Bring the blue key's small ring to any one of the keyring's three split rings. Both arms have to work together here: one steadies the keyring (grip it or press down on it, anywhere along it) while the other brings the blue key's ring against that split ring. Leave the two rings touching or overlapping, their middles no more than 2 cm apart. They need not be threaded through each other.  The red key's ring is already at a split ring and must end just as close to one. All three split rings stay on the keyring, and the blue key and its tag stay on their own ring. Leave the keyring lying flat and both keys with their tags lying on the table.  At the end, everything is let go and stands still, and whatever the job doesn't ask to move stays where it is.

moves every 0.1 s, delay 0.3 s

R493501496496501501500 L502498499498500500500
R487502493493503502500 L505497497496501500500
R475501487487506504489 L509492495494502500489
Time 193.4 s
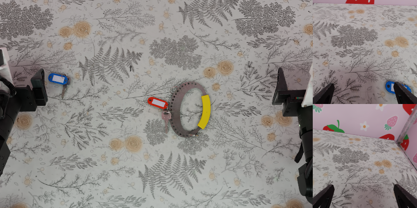C577 R581665305506526596599485498090 L427677308500555584600499500090

R470501483483509507489 L513485496493503501489
R469505480478512508487 L516483494491503501484
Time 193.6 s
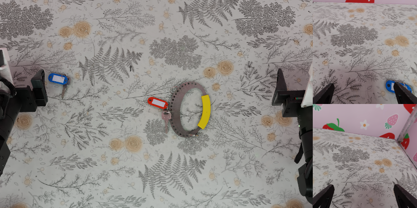C577 R579666304505529595599485499090 L427678307501558582600499500090

R473512477474515507493 L517487491487503501490
R488518480477515504500 L512495489488501501494
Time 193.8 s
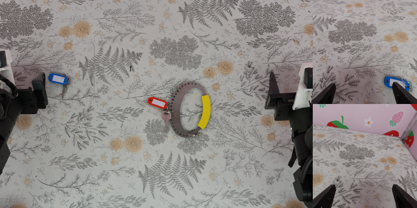C577 R574665303504533594599486500083 L428677306502559580600499499083

R490520476477516504492 L511502487486501501490
R487517474477516504492 L511506484485501501490
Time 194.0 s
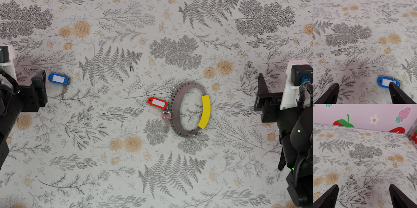C577 R564663300504542590600492500073 L432673306504562578600499495071

R488509481483513504500 L509503488488501501494
R483508481482513504493 L511499489488501501490
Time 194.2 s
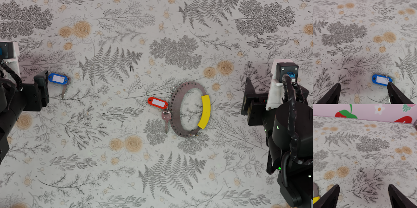C577 R561667297507553585600493496070 L434673305505567574600499494066

R483514477479515504493 L512498488487501501490
R487512480482513502500 L511497490490501501494
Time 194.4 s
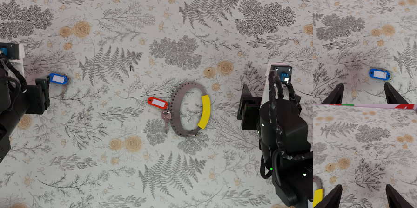C577 R555667295507560579600495494066 L436673303506572569600499492061

R483510478482512503492 L511501489489501501490
R483512475480514503492 L510507486487501502491
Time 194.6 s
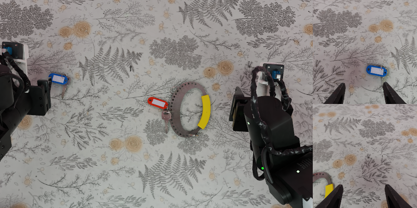C577 R552668292510568573599497489060 L438673302506576565600499491052

R487510480483512502495 L509506489489500502495
R483510478483511502492 L508508491489500502493
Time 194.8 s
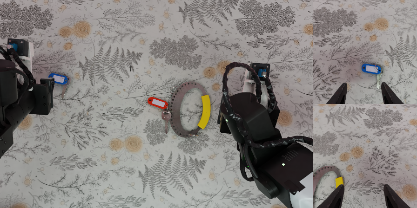C577 R547669290510574567599499487056 L440672301507578562599499490048

R486511477483511502493 L506510490490500502493
R483511479483510503500 L506510491490500502500
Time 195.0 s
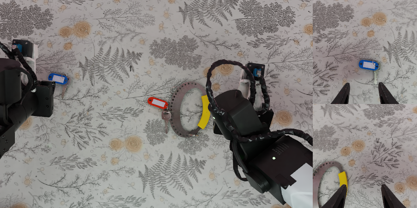C577 R542670288511579560599499483052 L442673300508581558599499488043

R488508482487507502500 L504507493493500501500
R493507483488507501495 L503505495494499501495
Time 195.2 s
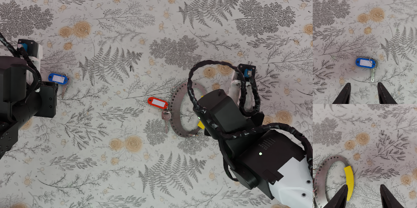C577 R540672286513583554598499478045 L443674298507584554599499488037

R494506485489506501495 L503504496495499501495
R491505487489506501500 L504504496495500501500
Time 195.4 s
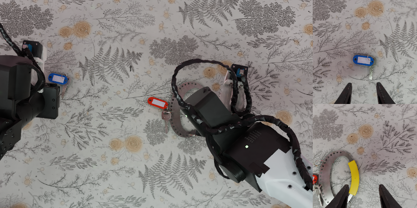C577 R536673284512587548597500476045 L444675297507586551599499487037

R492505487490505500500 L503504496496500501500
R494504488491504500500 L502503496496500501500
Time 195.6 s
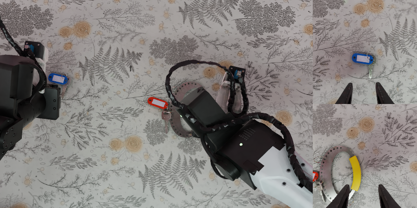C577 R535674282512589544596500474041 L444676297507587549599499487033

R498503489493503499500 L502503497496499501500
R499502490494503499500 L503503497496499501500
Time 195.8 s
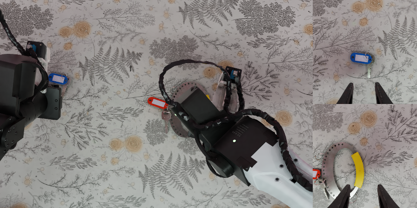C577 R533674282511591541596501472041 L445676296507587548599499487033

R497502491494503499500 L503503497496500501500
R495503491493503499500 L503503497496500501500
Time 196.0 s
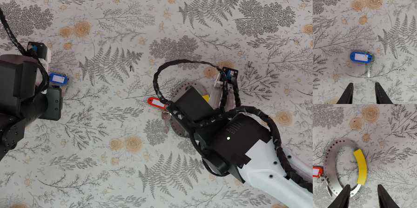C577 R531675280511592538596501471041 L445676296507588547599499487033

R497502492494503499500 L502503497497500501500
R500502492495503498500 L502502498
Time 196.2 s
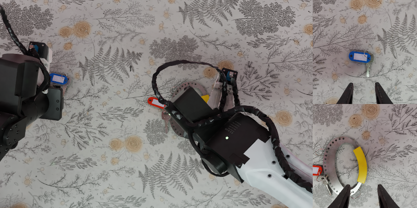C577 R531675280511592537595501470041 L446676296507588546599499486033

R503501493496502498500 L501502498
R503500494497502498500 L500502498
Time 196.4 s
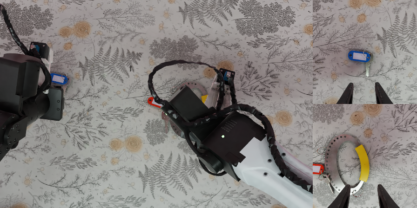C577 R529676279510593535595501470041 L446677296507589546599499486033

R503500495497501498500 L500502498
R504500495497501497500 L500502498
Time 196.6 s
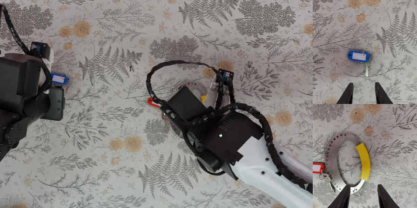C577 R529676279510593534595501469041 L446677296507589546599499486033

R503500496497501498500
R502501497
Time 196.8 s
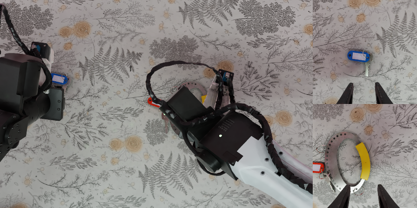C577 R529676279510594534595501469041 L446677296507589545599499486033

R502501498
hold
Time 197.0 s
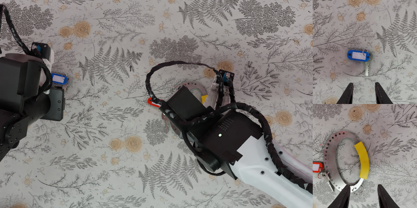C577 R530675278512594532595499468041 L446677295507589544599499486033

hold
hold
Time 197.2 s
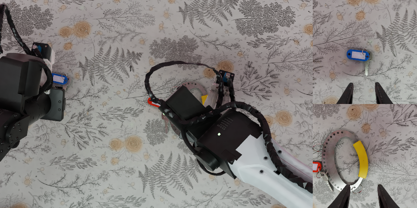C577 R530676278512594531595498468041 L446677295507590544599499486033

hold
R500503503 L501503503
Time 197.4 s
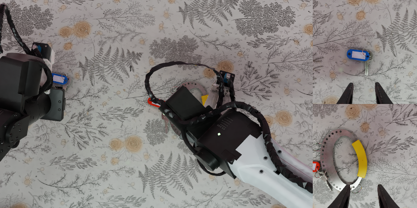C577 R530676277513594531595498468041 L446677295506590544599500486033

R501506506 L502506505
R502511510 L504512509
R502515514 L506514513501499499500
R502512512 L505509513
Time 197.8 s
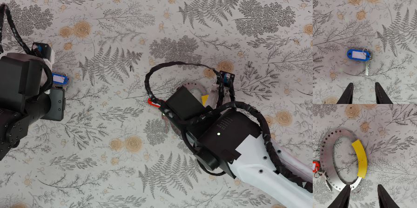C577 R530676277513594530595498468041 L446678295506590543599500486033

R502513511 L504508513504499499500
R502514508 L504507512504499499500
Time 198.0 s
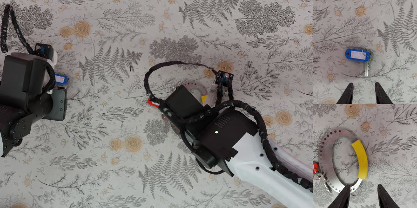C577 R530678279513595530594498467041 L446681296505591541599500486033

R503515508 L503509510504499499500
R505513505 L502508507503500499500
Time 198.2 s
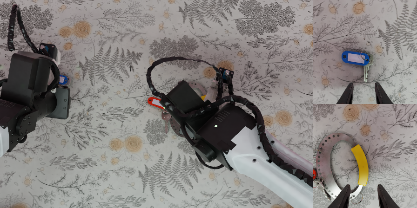C577 R530680281513594530594498466041 L447683297505591541599500487032

R505513502 L501506506503500499500
R505513500 L501507503
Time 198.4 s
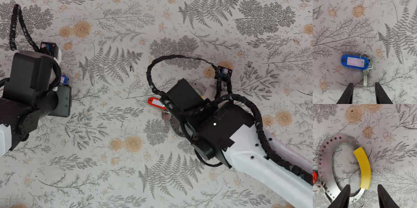C577 R530681282512594531594499466041 L447685298505591541599500487032

R505515500 L500511501
R505514499 L499511499
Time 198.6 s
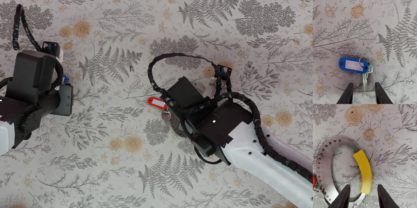C577 R530682283512594531594499467041 L448685299506590542599500487032

R505513500 L499512498
R505512499 L499512497
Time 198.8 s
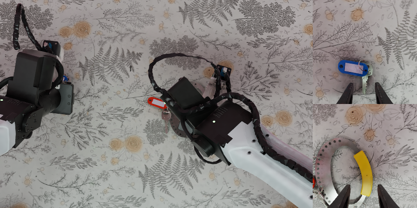C577 R530684283512594531594499467041 L448686300506590543599500487032

R505510499 L499510497
R505508498 L499508496
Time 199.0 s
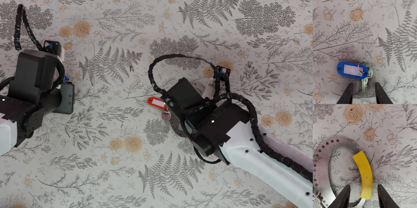C577 R530685283512594531594499467041 L448687300506590543599500487032

R505506499 L498508495
R506506498 L498508494
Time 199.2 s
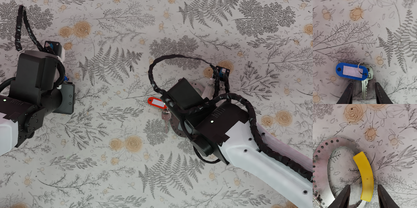C577 R530686283512594531594499467041 L448687301506589544599500487032

R506506498 L498508494
R506506498 L498509494
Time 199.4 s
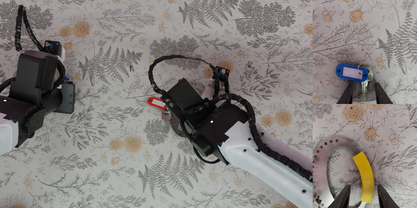C577 R530686283511594531594500467041 L448687301506589545599500487032

R505505498 L498508494
R502503499 L498508493
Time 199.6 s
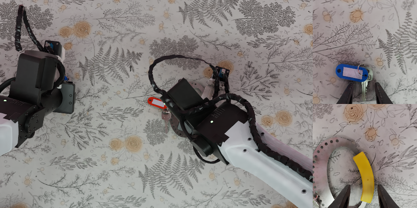C577 R530686283511594532594500467041 L448687301506589545599499487032

L498508492497500501500
L498508492496500501500
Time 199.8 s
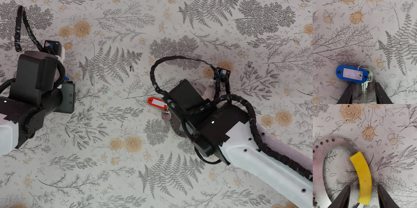C577 R531687283512594531595498468041 L448687301506588547599499487032

L498508491496500501500
L498508491496500500500
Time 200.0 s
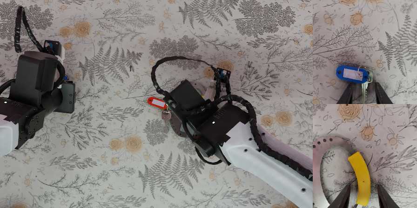C577 R531687283512594531595498468041 L448687302506588547599500488032

L498505491496500500500
L498502491496500500500
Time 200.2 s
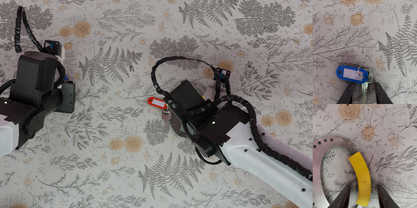C577 R531687283512594531595499468041 L448687302506588547599500488032

L498500491496500500500
L498500491496500500500
L498500491496500500500
L498502491496500500500
L498504491496500501500
R500500500500500500495 L498504491496500500495
R500500500500500499495 L498504491496500500495
R500500500500500499495 L499504491496500500494
L498504492496500500500
L499504492496500500500
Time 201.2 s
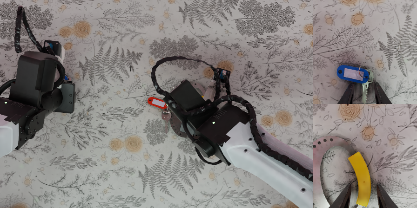C577 R531687283512594531595499468036 L448687302506588547599500488028

L499504492496500500500
L498504492496500500500
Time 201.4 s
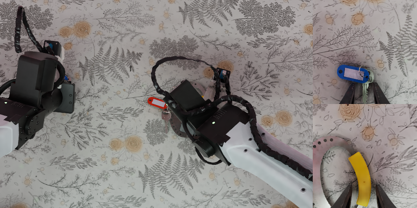C577 R531687283512594531595499468034 L448687302506588547599500488025

L498503492496500500500
R501500500500500499495 L499503492497500500495
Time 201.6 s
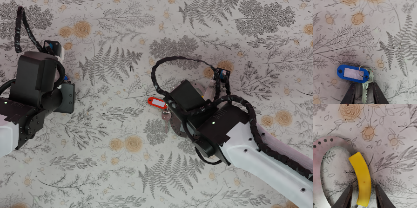C577 R531687283512594531595499468034 L448687302505588547599500488025

R502500500500500499495 L500503493497501500495
R502500500500500499493 L500503495497501500493
R502500500500500499493 L500503496498500500493
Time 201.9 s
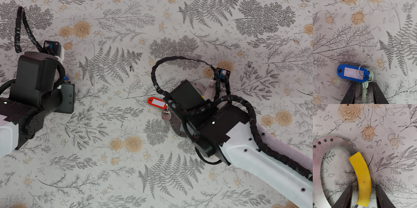C577 R531687283512594531595499468032 L448687301505589546599500488023

R501500500500500500493 L501503496498501500493
R501500500500500500493 L501503496498501500493
